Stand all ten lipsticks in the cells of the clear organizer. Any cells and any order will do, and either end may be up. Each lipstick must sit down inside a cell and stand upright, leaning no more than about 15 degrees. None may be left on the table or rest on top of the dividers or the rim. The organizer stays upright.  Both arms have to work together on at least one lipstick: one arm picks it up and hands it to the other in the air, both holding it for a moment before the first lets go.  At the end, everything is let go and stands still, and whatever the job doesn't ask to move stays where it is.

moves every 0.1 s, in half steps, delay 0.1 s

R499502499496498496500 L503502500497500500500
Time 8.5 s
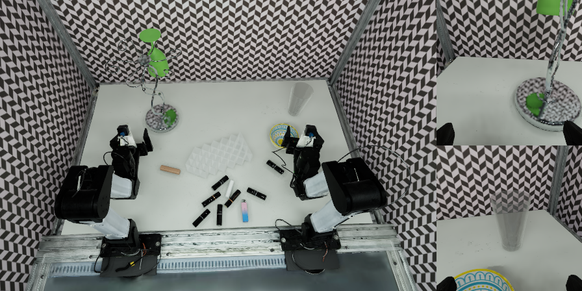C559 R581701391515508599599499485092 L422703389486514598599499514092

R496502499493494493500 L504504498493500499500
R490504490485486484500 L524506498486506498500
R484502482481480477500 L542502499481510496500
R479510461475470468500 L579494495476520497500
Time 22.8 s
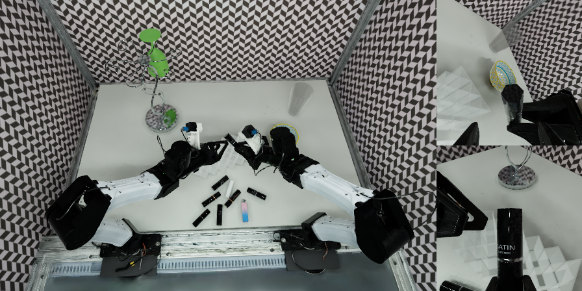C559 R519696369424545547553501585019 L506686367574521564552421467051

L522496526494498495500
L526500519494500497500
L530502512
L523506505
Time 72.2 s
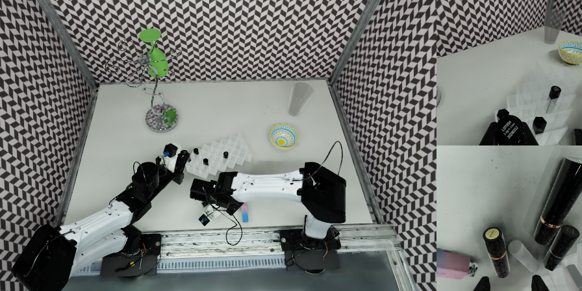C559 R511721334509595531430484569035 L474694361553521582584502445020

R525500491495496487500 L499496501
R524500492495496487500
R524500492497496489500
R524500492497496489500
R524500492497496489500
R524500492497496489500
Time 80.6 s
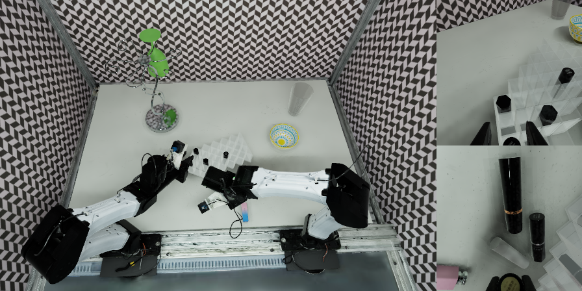C559 R509714339479593530458464583018 L476703364549541577584502446030

R471390563502548603490 L461520472444494533500
R471382569502548606490 L452522461440492535500
R473374576504546610490 L447520451439492533500
R476368581504544613490 L444512445440492532500
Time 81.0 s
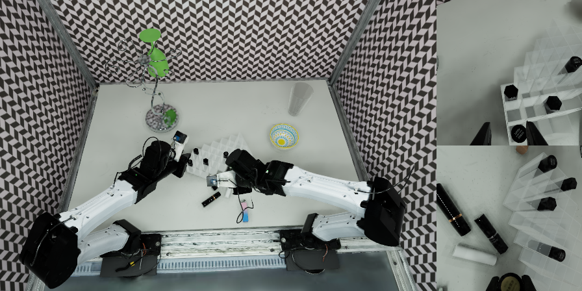C559 R510701349450576541501454589018 L472700364540562567585502448030

R482370593504540613490 L446504441447492527500
R488368601505536612490 L448500438453494524500
R494390609503532605490 L456496442462494520500
R498406610502528598490 L462488450471496514500
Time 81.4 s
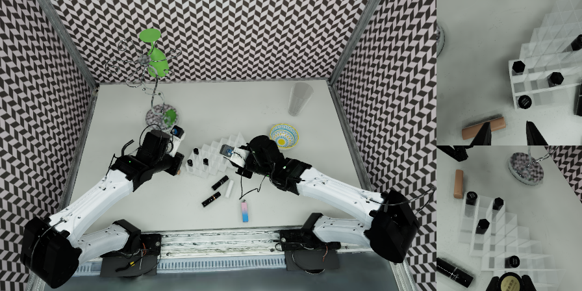C559 R513690365434550556543465583018 L466696359531577556587502450030

R502440600500520582490 L470488461480496509500
R506466588498514569490 L475488468486496506500
R506486561497508552490 L482492475489496503500
R503500541497504541490 L487492482493496502500
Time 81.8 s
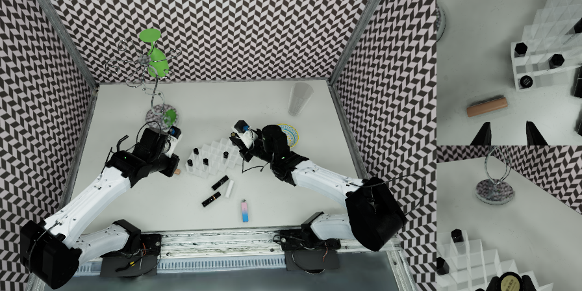C559 R516694381431536563563487577018 L464695355527582551587502451030

R496494521500500530490 L490492488
R493490510502498521490 L491492489
R494476503508498518490 L490490490
R496470502510498515490 L491490492
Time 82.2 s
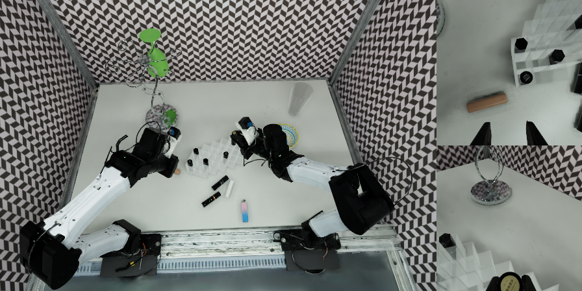C559 R516698384429535561564497577018 L464695355527582550587502451030

R497470500510498512490 L491490492
R497472500510500510490 L491490492
R497474500510500510490 L491490492
R497474500510500510490 L491490492
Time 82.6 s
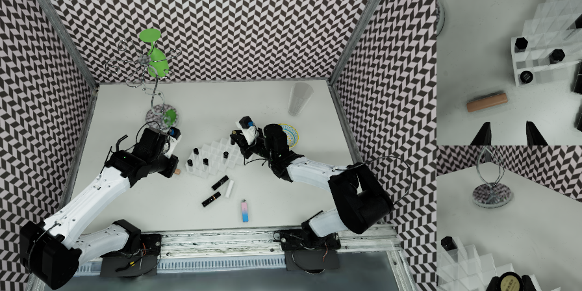C559 R516697384428533561564497577018 L464695355527582550587502451030

R499474501510500510490 L491490492
R500476500510500510490 L491490492
R499476499510500510490 L493490493
R499476499510500510490 L497494494
R499476499510500507490
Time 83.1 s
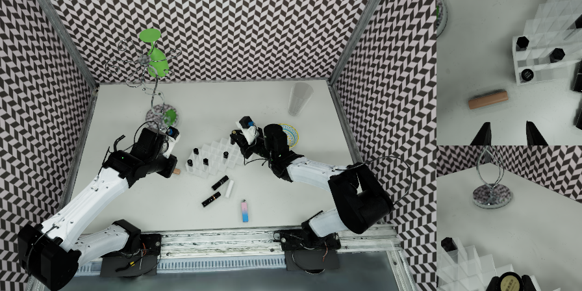C559 R516697384428533561564497577018 L463694354526582550588501452030

R499478499510500507490
R499478499510500507490
R500476500510500507490
R500476500510500507490
R500478500510500507490
R499478499510500507490
R499478499510500507490
R499476499510500507490
R500478500510500507490
R500476500510500507490
R500476500510500507490
R499476499510500507490
R499476499510500507490
R499476499510500507490
R499482501509500508490
R497486503507500507490
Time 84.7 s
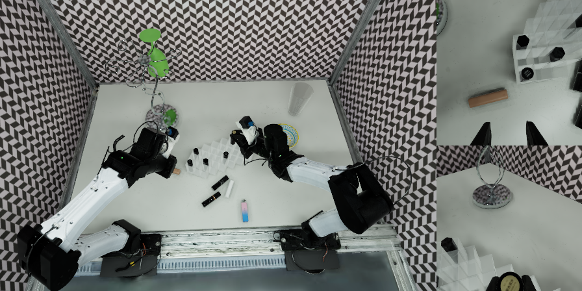C559 R516697384428532561564497577018 L462694354526583550588501452030

R497490503506500505490
R497496503
R497492503504500504490
R497488503506500505490
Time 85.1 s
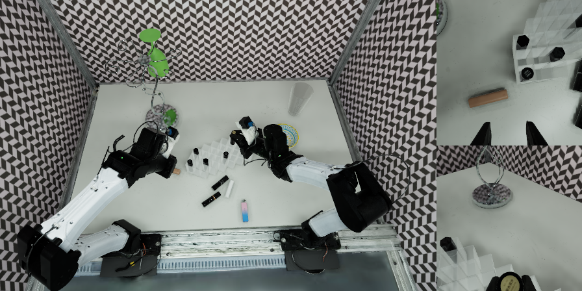C559 R516699384428533561564497577018 L462694354526583550588501452030

R499484501506500505490
R499484501506500505490
R497482500506500505490
R499482501506500505490
R499484501506500505490
R499484501506500505490
R497482500506500505490
R497482500506500505490
R499484501506500505490
R499484501506500505490
R499482501506500505490
R497484500506500505490
R499482501506500505490
R499482501506500505490
R499484501506500505490
R499482501506500505490
R499482501506500505490
R497484500506500505490
R497484500506500505490
R499482501506500505490
R499484501506500505490
R499484501506500505490
R497484500506500505490
R496484504507500507490
R495486509507502507490
R493488513506502508490
R492488514506502511490
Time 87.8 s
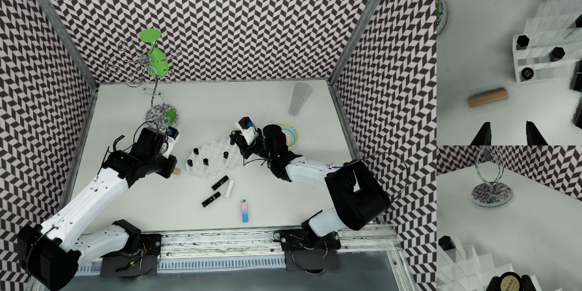C559 R515700385428534561564498577018 L462694354526583550588501452030

R493484513506502511490
R493480513507502512490
R493480510507502510490
R493482510507502507490
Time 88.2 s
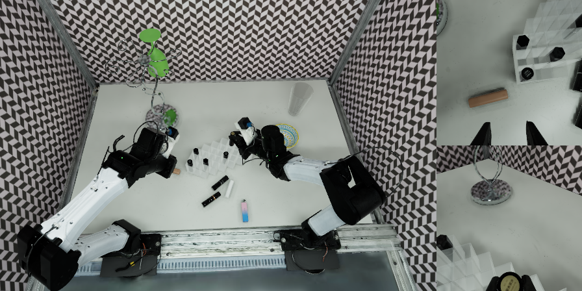C559 R515702386428534561565500576018 L462694354526583550588501452030

R495488509507502507490
R496488510509502505490
R496492510507502504490
R496494510506502505490
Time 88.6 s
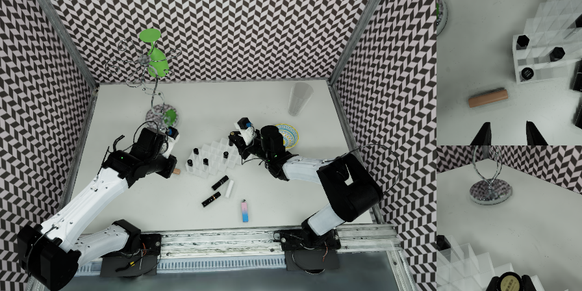C559 R515704386428535561565501576018 L462694354526583550588501452030

R495494509507500504490
R493494510510498504490
R492492509511498502490
R492490509511496502490
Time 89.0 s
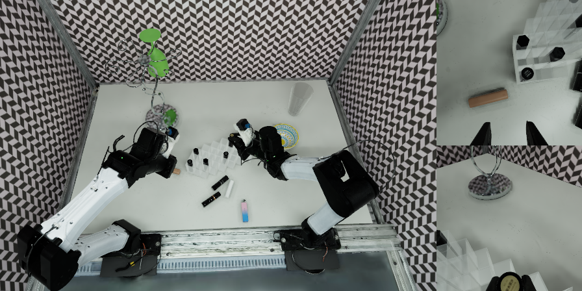C559 R514707386429536560565501576018 L462694354526583550588501452030

R493488507511496502490
R493488507511496502490
R492488506511496502490
R492490506511496502490
